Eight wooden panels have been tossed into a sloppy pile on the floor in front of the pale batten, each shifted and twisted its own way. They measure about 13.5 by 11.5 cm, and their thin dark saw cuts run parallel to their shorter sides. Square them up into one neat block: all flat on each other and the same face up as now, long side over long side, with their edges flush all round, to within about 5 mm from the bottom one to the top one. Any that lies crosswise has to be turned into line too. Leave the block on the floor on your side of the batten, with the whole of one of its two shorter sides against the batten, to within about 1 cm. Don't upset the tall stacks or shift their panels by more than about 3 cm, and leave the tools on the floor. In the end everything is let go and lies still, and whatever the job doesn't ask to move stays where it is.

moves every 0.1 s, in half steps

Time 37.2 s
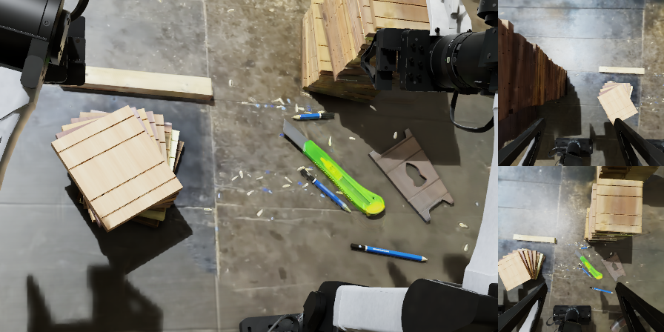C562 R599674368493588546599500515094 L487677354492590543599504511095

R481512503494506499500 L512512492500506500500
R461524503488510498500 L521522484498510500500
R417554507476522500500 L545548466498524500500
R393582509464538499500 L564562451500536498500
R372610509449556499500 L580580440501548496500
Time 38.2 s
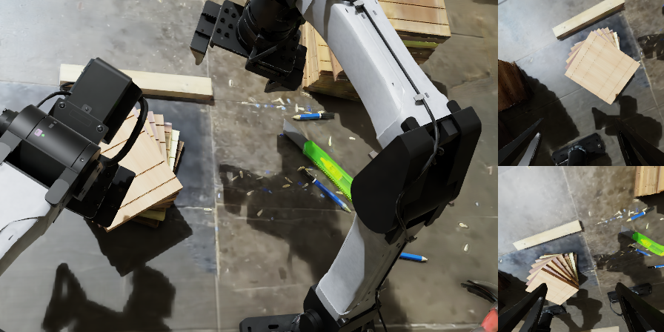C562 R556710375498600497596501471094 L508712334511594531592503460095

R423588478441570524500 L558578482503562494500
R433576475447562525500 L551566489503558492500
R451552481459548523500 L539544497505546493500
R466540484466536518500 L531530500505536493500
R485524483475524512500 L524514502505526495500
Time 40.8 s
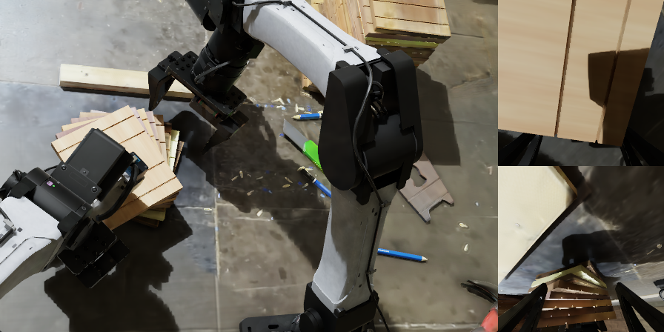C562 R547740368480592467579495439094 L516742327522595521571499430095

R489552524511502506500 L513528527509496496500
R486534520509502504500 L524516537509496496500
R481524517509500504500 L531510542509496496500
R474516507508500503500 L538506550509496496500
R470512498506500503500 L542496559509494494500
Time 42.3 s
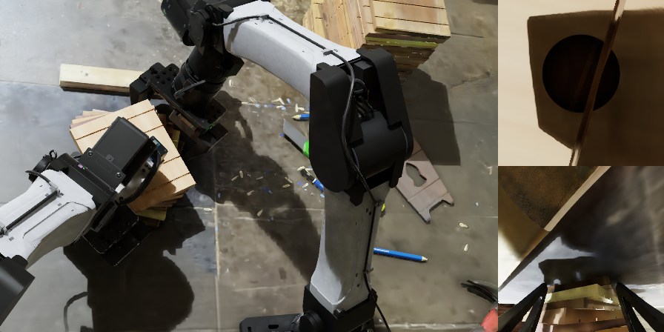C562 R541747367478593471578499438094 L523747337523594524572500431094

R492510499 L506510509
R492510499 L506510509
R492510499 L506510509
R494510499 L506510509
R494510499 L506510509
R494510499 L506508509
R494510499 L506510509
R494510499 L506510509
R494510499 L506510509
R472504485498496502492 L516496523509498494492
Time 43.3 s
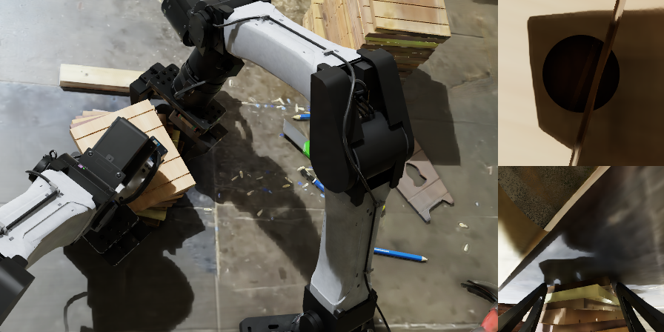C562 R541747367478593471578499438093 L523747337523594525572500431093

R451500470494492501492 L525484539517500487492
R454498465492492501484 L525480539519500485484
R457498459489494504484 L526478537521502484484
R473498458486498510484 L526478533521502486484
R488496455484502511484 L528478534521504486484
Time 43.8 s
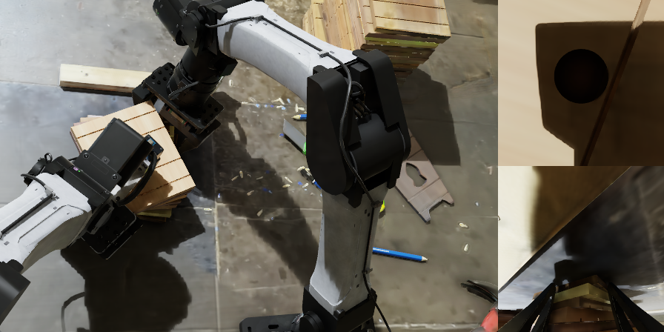C562 R542747367483595474579497438069 L523747337524594526574500432070

R502498456485502514484 L530478536519502485484
R512498455486500512484 L528478538519498485484
R510496457486498508484 L527478540519496487484
R509496461489496502484 L525474539519492487484
R505496462490492500484 L525474541519492485484
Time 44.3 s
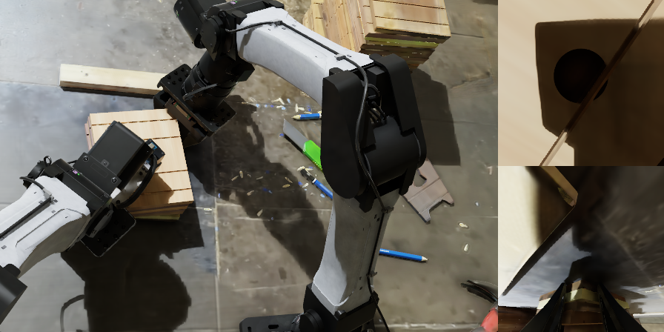C562 R545747368478595477575501433042 L523747336524594526573500431043

R501496462490490500484 L525474541519492487484
R497496459485490503484 L525476541519494487484
R495494458483490505484 L527472544521494486484
R497494463480492509484 L524476537519494487484
R496494465478492510488 L519480530514496488486
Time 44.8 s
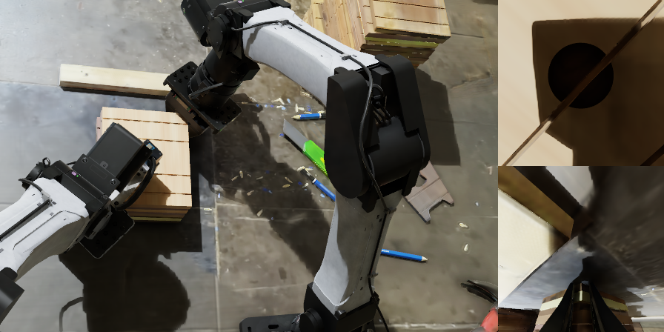C562 R548747370479595478575501433020 L522747335523594526574500432022

R496494469480494509491 L514484525512496492489
R495494471483496505495 L509486518509496494493
R500494478487498504500 L504490511507496495494
R503492486489498502500 L499494504505496497494
R514490499492498501500 L494492487502494498500
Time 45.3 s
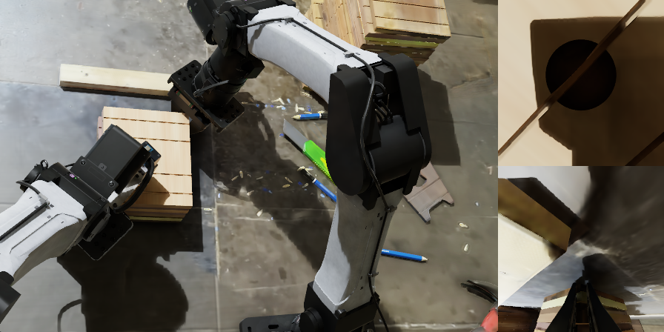C562 R548747370477595477574501433015 L522747335524594526574500432015

R524488513494498501500 L488490467500492500500
R529482518494498499500 L493482450500476500500
R530476524 L498476443500460502500
R520470524 L519474451497428504500
R515466519 L531474465497402506500
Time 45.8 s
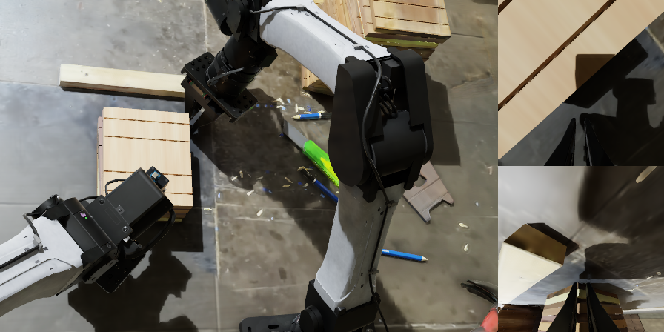C562 R553745373477594474573499432014 L526744323521594527581499441014

R510472512 L541472489499384504500
R509476508 L546466513506376501500
R507482507 L529470522508390499500
R504484509 L514478521510410502500
R504486511 L493484517510438502500
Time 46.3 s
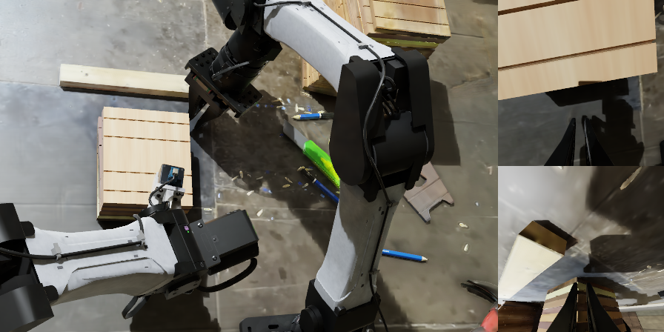C562 R553742373478594473574498433014 L538741322504595532600499492014

R504488511 L483488513509460506500
R504488511 L479488512507476505500
R504488513 L485488514507484505500
R502490511 L489486514507490505500
R501494506 L491486515507492505500
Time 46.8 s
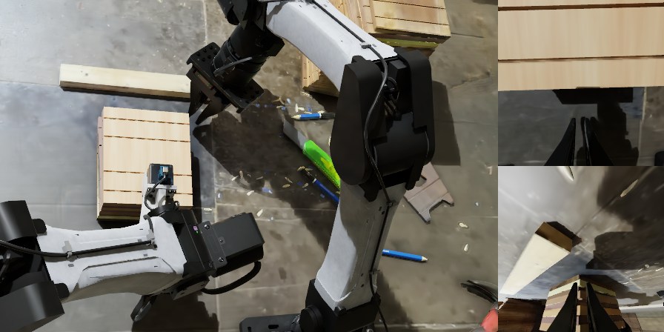C562 R553741374477594474575500433014 L537741322499594534600499504014

L492490511505494505500
L491494506503496505500
L493498503
hold
hold
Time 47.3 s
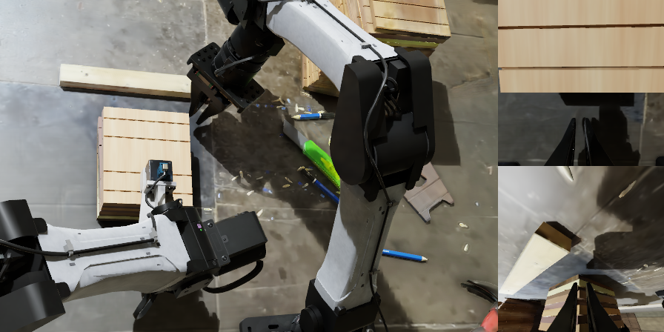C562 R554741374478594474575499434014 L536740323496593536600502506014

hold
hold
R500500502500500500540 L504516513502500498540
R499500504500500500540 L505532527504500499540
R500498510500500500540 L505540538504500499540
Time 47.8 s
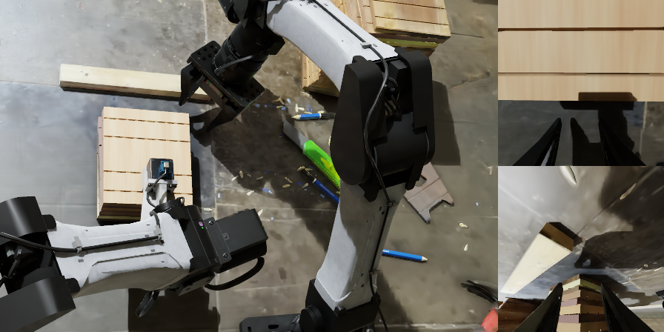C562 R553740375478594474575500434057 L536742325496593536600502507057

R500500512500500500527 L499544540502502498526
R499500514498500500518 L497536536502504498516
R501500516498500500505 L500530533502506498500
R499498518 L503522527500506498500
R499498516 L500516522500506498500
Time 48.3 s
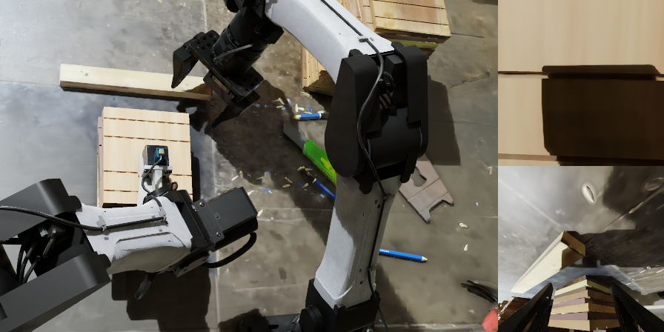C562 R553740379477594475575501434079 L536747332495593537600502509077

R497498514 L500514522500506498500
R495500513 L503512525503506496500
R496500511 L503514527503506496500
R494502509 L504516533505504495500
R493502505 L503514539505502495500
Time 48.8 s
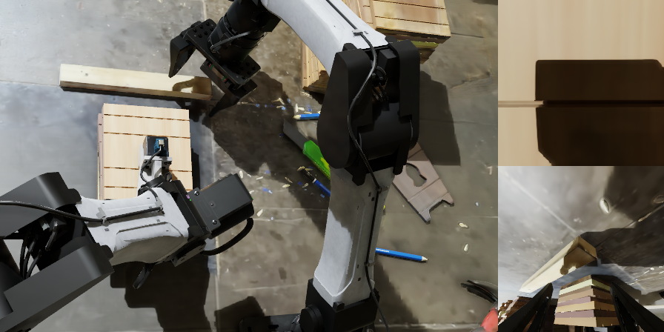C562 R551739383477594475575501434079 L536747336497592538600501507077

R489504504 L500514543505502497500
R487504502 L498514542
R486506499 L498514544
R500500500500500500500 L500500500500500500500
R500500500 L500500500
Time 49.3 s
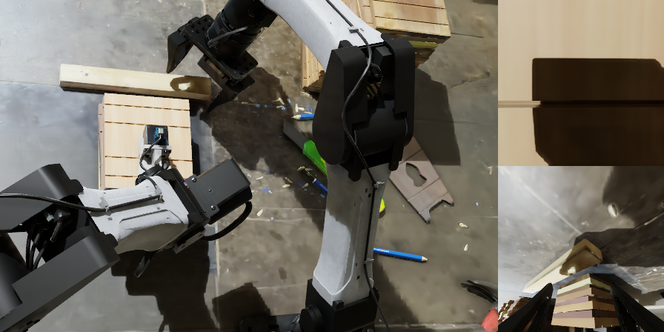C562 R551739384477594475575501434079 L536747339497592538600500507077

L499500492
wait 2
L497504495
L493508493498502502500
L493510503500502500500
R498498498 L495512513502504498500
L496514522
R496498497 L495514528504504499500
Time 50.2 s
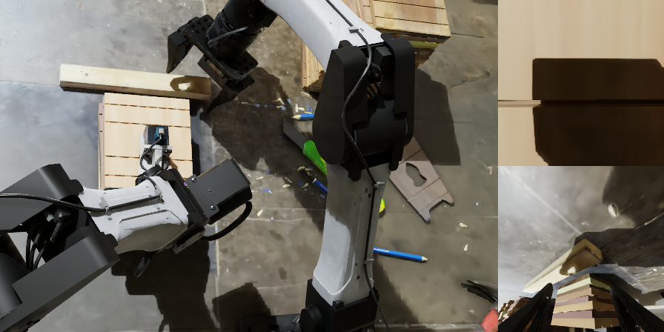C562 R551739384477594475575501434079 L536747339498592538600500506077

R492500497 L494514533
R491500494 L494514542
R487502494498500500500 L496514546
R485502491 L495514548
R483504491 L495514517500500500500
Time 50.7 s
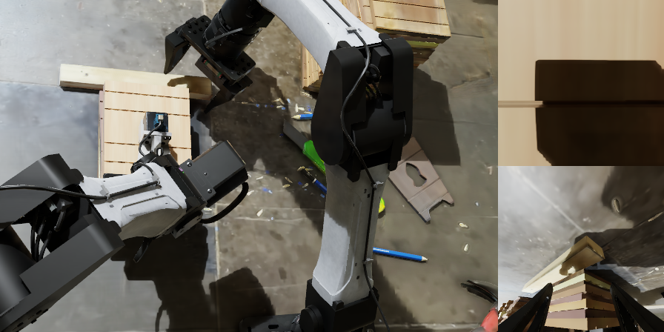C562 R549739384478594475575500434079 L536747344498592539600500506077

R483506493 L494514487495500503500
R485506493 L496506479
R487508494 L494498479
R491508496 L495498483
R492508497 L495498485
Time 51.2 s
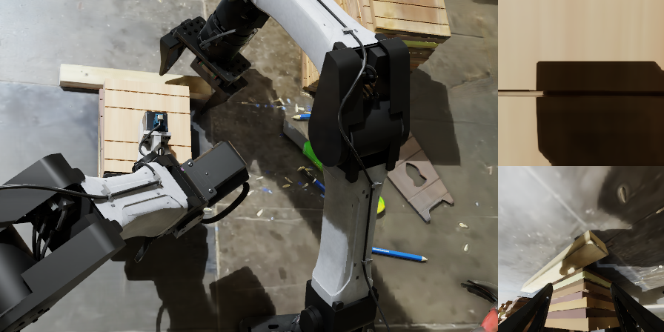C562 R548739383478594475575500434079 L536747344497592539600501507077

R494508499 L494498487
R492508499 L496498487
R492508499 L498500489
R494508499 L501500494
R496506497
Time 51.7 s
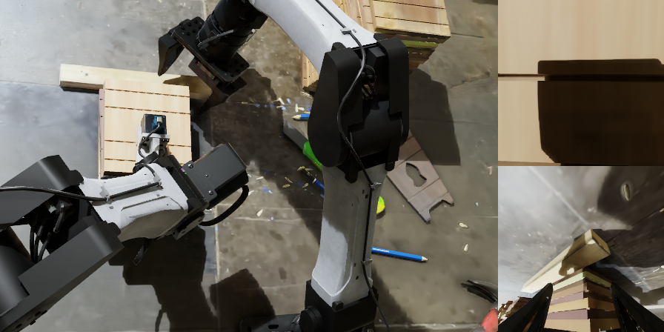C562 R548740383478594475575500434079 L535747343495593537600502506077

R498506498
hold
hold
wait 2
L501504506
R500502498 L500510510
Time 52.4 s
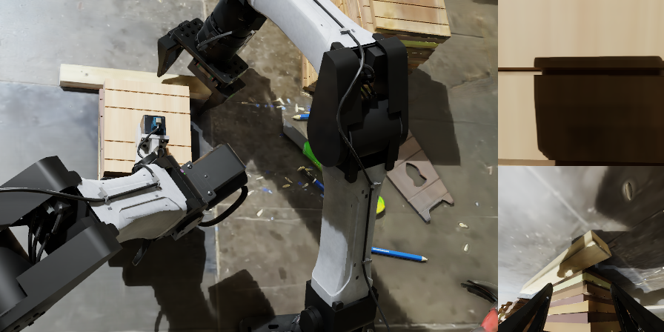C562 R547740383478594475575500434079 L535747342496593537600502506077

R501504496 L502512521503500496500
R499504494 L501514527505502497500
R499502496 L500514535
R498500498 L499514536504500499500
R498500500 L497516536
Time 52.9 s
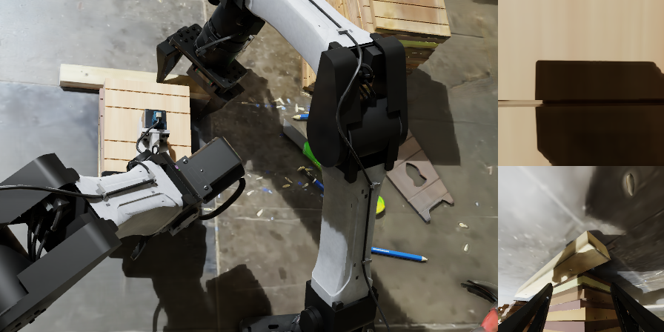C562 R548742381479594473575498434079 L535747345499592539600499505077

R498500498 L498516542
R499498494 L497516550
R498496489 L498516555
R503498472496500497500 L499514551508498499500
R508500455489498496500 L501512547513498498500
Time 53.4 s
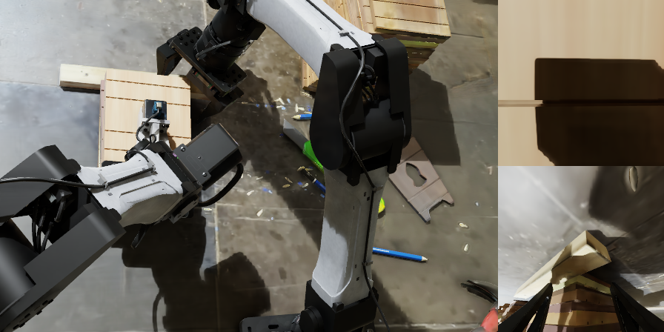C562 R547743380477594474575500434079 L535747348500592538600499504077

R500500500500500500500 L500500500500500500500
R500500500 L500500500
L496504489
L495504493
R501496508 L492510490497496504500
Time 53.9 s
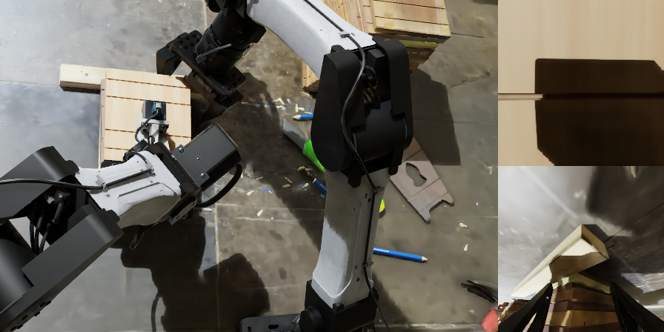C562 R547743379477594474575500433080 L535747348500592539600499503077

R501494514 L490514490495492507500
R501490518503500496500 L490516498497492506500
R502488523 L492516509499494504500
R506492513 L495518517
R508496503 L492520521501496504500
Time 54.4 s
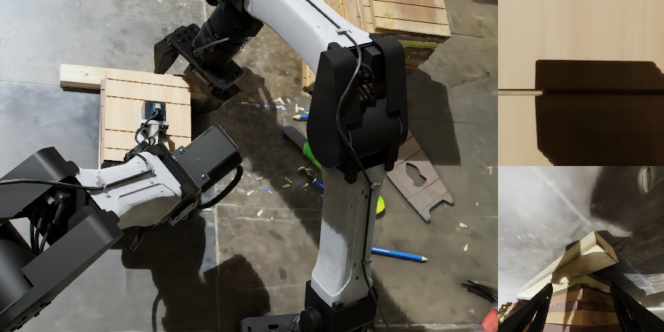C562 R546743382476594475575501434080 L535747348500592539600498504077

R510496492 L495520528
R509496485 L494520531
R514498470495498495500 L495518536504498501500
R517500452489496492500 L497516540509496498500
R520500445483496491500 L498508544513496496500
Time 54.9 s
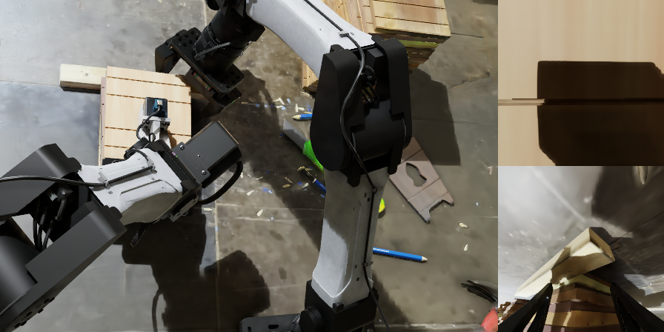C562 R547743380476594475575501434080 L535747349500592539600499503077

R524502446481494490500 L499498547515496497500
R525502454484496489500 L499492549515496497500
R526502456484496489500 L501488551515496497500
R526502456484496489500 L499486551515496497500
R526502456482496488500 L501486551517496497500
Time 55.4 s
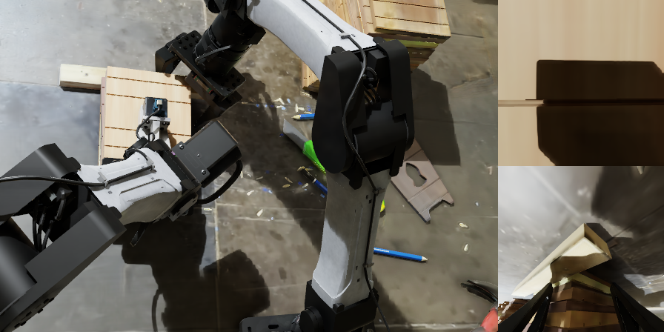C562 R547743379476594475575501434080 L535747349500592539600499503077

R521498484491498492500 L495492526506494501500
R514494515501500494500 L491500502497492506500
R516488525501500494500 L492500488495492505500
R516482535 L492498476495492507500
R515484527 L493498482495494505500
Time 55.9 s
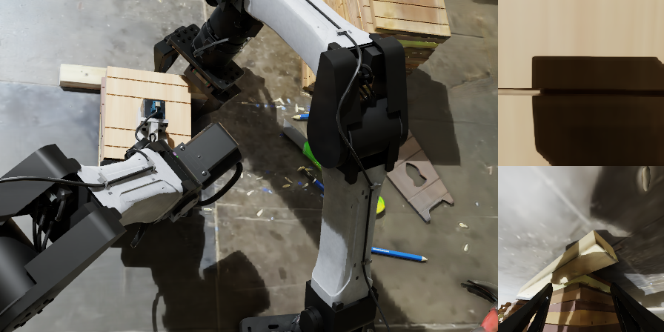C562 R546742383477594475575501434080 L535747347498593537600500504077

R516484513 L496496489497494504500
R518488501 L494496499
R514490501 L496496501
R513490505 L496496501
R513490506 L498496502
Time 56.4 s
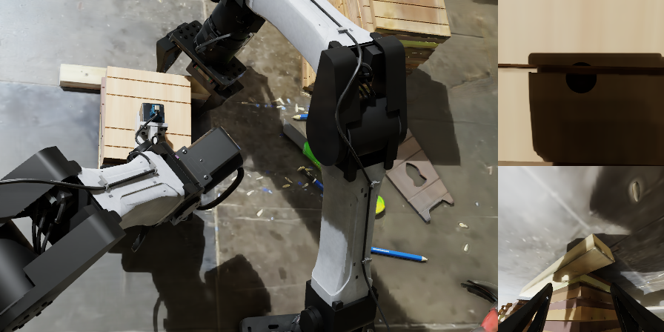C562 R547742383478594475575500434080 L534747346497593536600500506077

R511490506 L498496502
R508494503 L499496504
L501496504
L503498507
L503498507
